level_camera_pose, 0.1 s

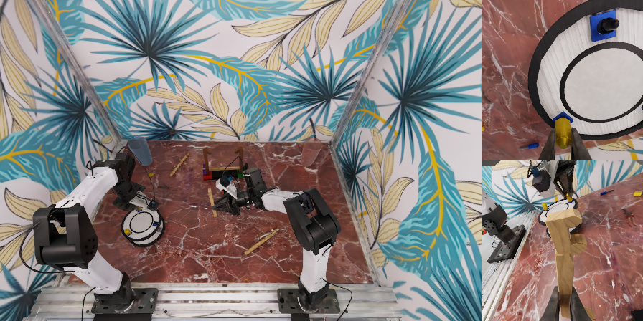R -82 791 408, -94 30 -15, -4 36 93, 11. L -386 800 409, 0 100 0, -35 0 -94, 15. Camera 911, 2 78 63, 100 -2 0
R480698352406530485496536593011 L404700352500600500465500406015

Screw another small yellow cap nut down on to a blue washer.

R480698352406530485496536593000 L404700352500600500465500406028
